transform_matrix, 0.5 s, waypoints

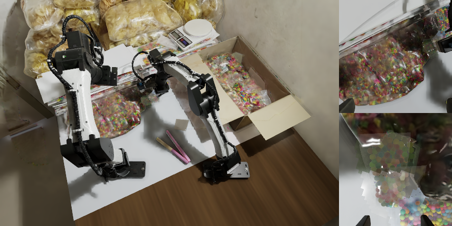R 389 93 64, -1 28 -96, 92 37 10, 52. L 274 276 306, 46 0 -89, 0 -100 -1, 94. Camera -198 8 896, 48 2 -88, 1 -100 -1
right matrix: -0.384 0.923 -0.012 0.389 0.886 0.372 0.277 0.093 0.260 0.096 -0.961 0.064; gripper: 0.052
left matrix: 0.890 -0.005 0.455 0.274 -0.007 -1.000 0.003 0.276 0.455 -0.006 -0.890 0.306; gripper: 0.094

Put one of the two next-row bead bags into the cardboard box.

right matrix: -0.401 0.914 -0.067 0.380 0.879 0.404 0.254 0.095 0.259 0.043 -0.965 0.046; gripper: 0.051
